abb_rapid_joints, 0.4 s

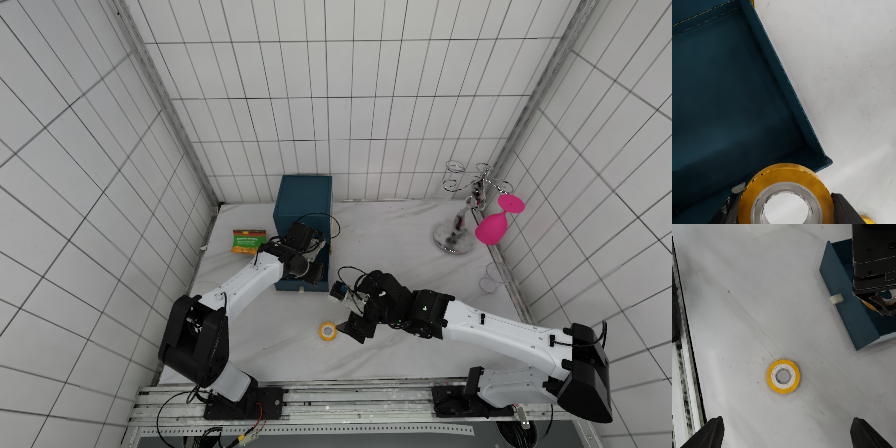R joints 59 77 58 -27 -6 -7, 174 35 181, 25 66 -71, 93 -35 0, 78. L joints -25 91 67 -41 6 1, 331 127 122, 34 -28 -90, -47 -88 9, 53. Camera -107 55 875, 64 0 -76, -1 -100 -1
T_ROB_R: MoveAbsJ [59.5,76.8,58.2,-27.0,-6.5,-6.7], vmax, fine, tool0;
T_ROB_R: g_MoveTo 78.2;
T_ROB_L: MoveAbsJ [-25.1,90.7,67.2,-41.2,6.0,0.6], vmax, fine, tool0;
T_ROB_L: g_MoveTo 53.0;

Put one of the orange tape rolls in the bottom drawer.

T_ROB_R: MoveAbsJ [58.9,98.7,53.8,-3.6,-13.1,-15.6], vmax, fine, tool0;
T_ROB_R: g_MoveTo 79.2;
T_ROB_L: MoveAbsJ [-23.3,106.0,71.3,-30.1,0.5,-10.5], vmax, fine, tool0;
T_ROB_L: g_MoveTo 12.3;
